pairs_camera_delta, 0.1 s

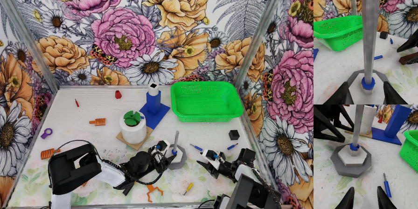R 198 239 849, -75 -19 64, 51 -78 36, 36. L 58 211 853, 76 -31 57, 62 60 -50, 55. Camera 876, 0 -65 -76

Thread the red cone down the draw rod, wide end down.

R: position x=+0 y=+0 z=+0 grip=+1 | L: position x=-11 y=+4 z=-6 rotation rx=-1.9 ry=-2.8 rz=+2.3 grip=+6
